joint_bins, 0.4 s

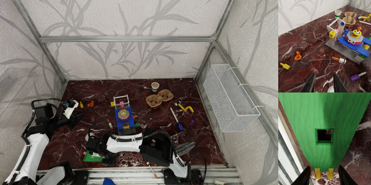R joints 76 120 86 -54 0 -4, 97 82 28, 1 4 -100, 99 -17 1, 50. L joints 15 57 40 -29 45 35, 285 251 202, 66 -56 -50, -65 -76 0, 31. Camera -121 -72 892, 63 0 -78, -1 -100 0

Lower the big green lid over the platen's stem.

128 128 128 129 128 127 28 128 128 128 128 128 128 86
